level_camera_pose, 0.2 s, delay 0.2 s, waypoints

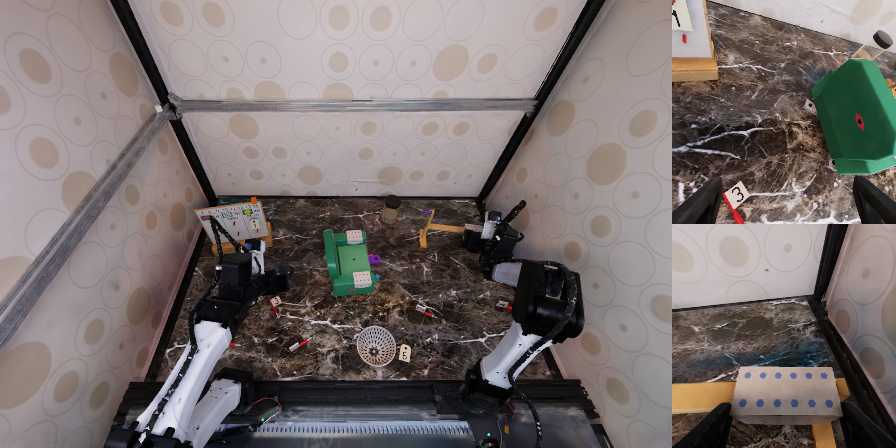R 501 784 606, 17 43 89, 98 -1 -19, 75. L -168 709 409, 31 60 74, 93 -34 -11, 95. Camera 884, 0 77 64, 100 -1 0
R625696401517543589598499481075 L458677352531560574593466489095

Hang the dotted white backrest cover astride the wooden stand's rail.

R625699400516544588598500482070
